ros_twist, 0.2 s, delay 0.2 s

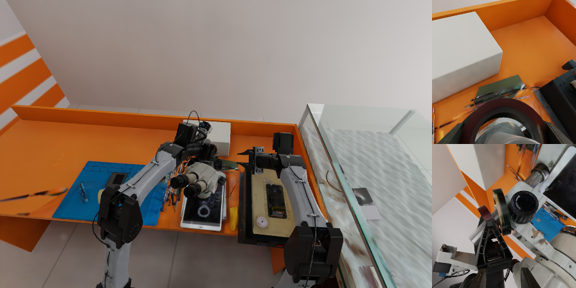R 454 -122 265, 42 75 -50, -74 -3 -67, 32. L 535 12 226, 63 -49 -60, -51 -85 15, 73. Camera -42 -39 875, 68 2 -73, 7 -100 3

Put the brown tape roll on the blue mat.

right_twist: {linear: {x: 0.000, y: 0.000, z: 0.000}, angular: {x: 0.00, y: -0.01, z: 0.01}}
right_gripper: {position: 0.031}
left_twist: {linear: {x: 0.009, y: -0.006, z: 0.168}, angular: {x: 0.03, y: -0.06, z: -0.01}}
left_gripper: {position: 0.044}
